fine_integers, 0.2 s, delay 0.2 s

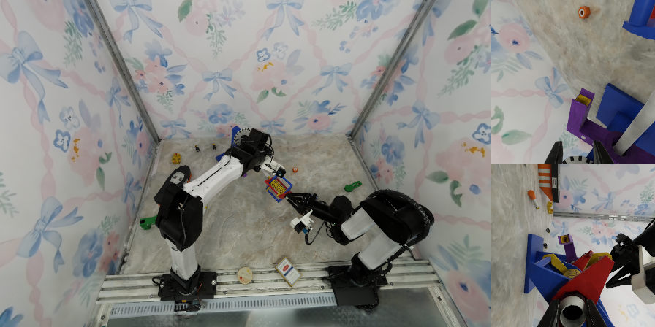R 264 -85 144, 50 87 -1, -4 4 100, 21. L 418 3 222, 62 -42 -66, -43 52 -73, 24. Camera -123 113 859, 62 -3 -78, -5 -100 1
26442,-8492,14430,4608,19328,18865,2098,41818,327,22229,-9585,23251,-9437,2444

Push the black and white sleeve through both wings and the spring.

26913,-8292,14568,4966,19077,18897,0,41815,325,22222,-9579,23264,-9423,2430
